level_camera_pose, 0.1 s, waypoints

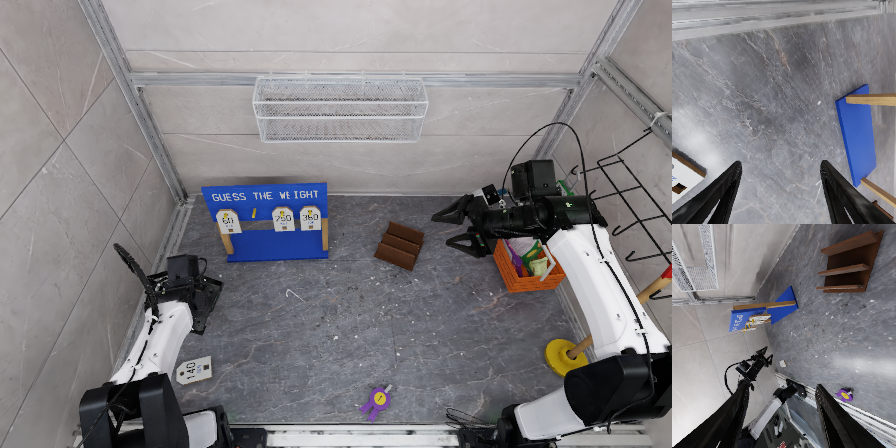R 232 577 469, -71 61 36, 53 79 -29, 64. L -315 797 409, -15 88 44, 31 -38 87, 77. Camera 891, 1 77 64, 100 -1 0
R558644367429561536553579471064 L421699352485588544531462587077

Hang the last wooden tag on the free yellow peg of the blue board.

R558644367429561536554579471065 L421701339486595528515474595078
